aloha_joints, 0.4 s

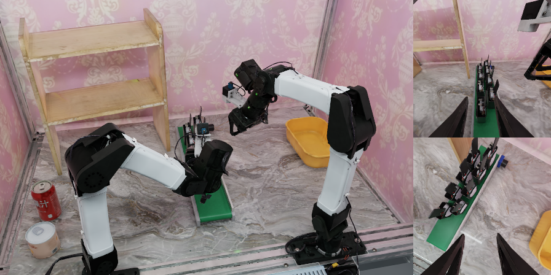R joints 26 90 84 -57 -2 -4, 342 -140 197, 40 22 -89, 49 -87 0, 55. L joints -69 94 48 21 -65 -22, 274 -2 187, 98 -5 -17, -5 -100 0, 45. Camera -587 152 852, 80 -16 -58, -20 -98 0
[-1.209, 1.640, 0.845, 0.370, -1.131, -0.382, 0.48, 0.448, 1.568, 1.461, -0.989, -0.032, -0.073, 0.58]

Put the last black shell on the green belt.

[-1.211, 1.620, 0.838, 0.339, -1.123, -0.388, 0.48, 0.448, 1.568, 1.461, -0.989, -0.032, -0.073, 0.58]
